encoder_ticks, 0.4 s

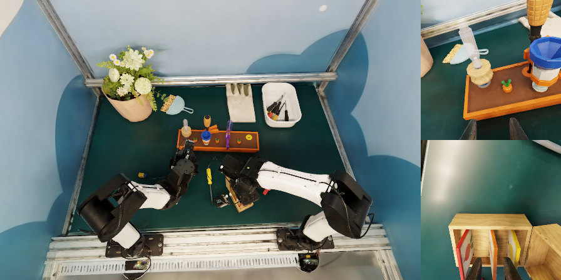R joints 54 92 57 -53 -1 -61, 160 -89 62, 0 1 -100, 92 40 1, 23. L joints -43 94 24 46 -34 -1, 336 119 101, 94 -11 -33, -19 -96 -21, 30. Camera -88 44 935, 49 -2 -87, -3 -100 1
2657,3091,2695,1441,2038,1358,23,1561,3120,2325,2576,1662,2034,30

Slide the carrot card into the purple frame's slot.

2653,3106,2678,1462,2039,1356,24,1561,3120,2325,2576,1662,2034,32
